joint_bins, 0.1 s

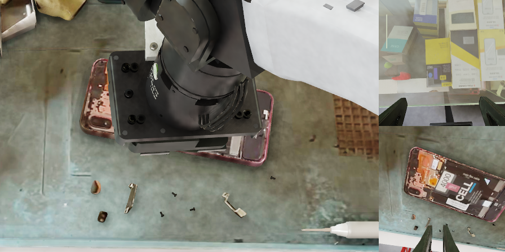R joints 35 110 80 -53 0 31, 312 -88 56, 10 8 -99, 9 -99 -7, 16. L joints 12 76 98 -84 7 11, 275 347 305, 47 -2 -88, -2 -100 1, 92. Camera 2 -4 700, 44 -15 -89, -7 -99 13

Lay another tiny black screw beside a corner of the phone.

128 129 123 128 129 128 44 128 128 128 128 128 128 255
